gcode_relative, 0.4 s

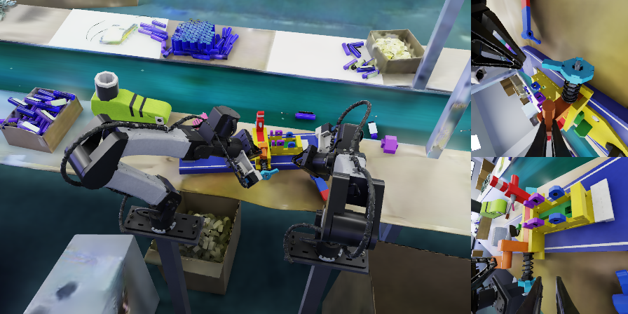R 222 -116 83, 47 66 -58, 17 -72 -67, 18. L 214 -2 106, 51 -63 -58, -13 62 -78, 7. Camera -579 -89 970, 66 12 -74, 19 -98 0

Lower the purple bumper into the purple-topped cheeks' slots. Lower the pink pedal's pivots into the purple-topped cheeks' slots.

T2 G91 G1 X-0.2 Y1.1 Z-3.0 A-6.7 B-1.4 C-0.1 S0.0
